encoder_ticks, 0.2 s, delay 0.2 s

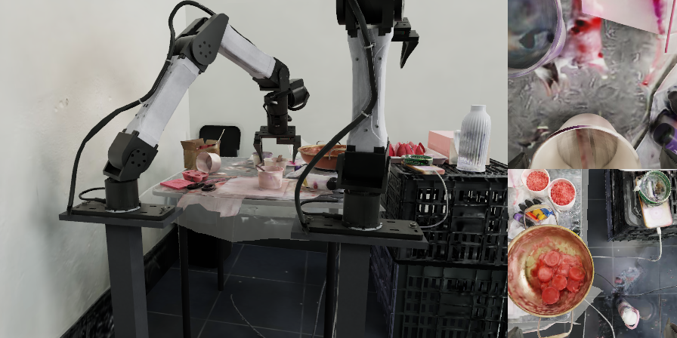R joints -13 77 99 -85 -5 -12, 270 -275 305, 46 -1 -89, 2 -100 2, 92. L joints -35 127 103 -52 -11 -40, 414 -23 49, 31 2 -95, 10 -99 1, 87. Camera -653 -174 248, 96 20 -21, 20 -98 0
1904,2922,3169,1081,1994,1910,92,1647,3493,3218,1458,1925,1593,87

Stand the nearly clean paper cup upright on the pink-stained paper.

1904,2922,3169,1081,1994,1910,92,1650,3504,3190,1473,1930,1612,87
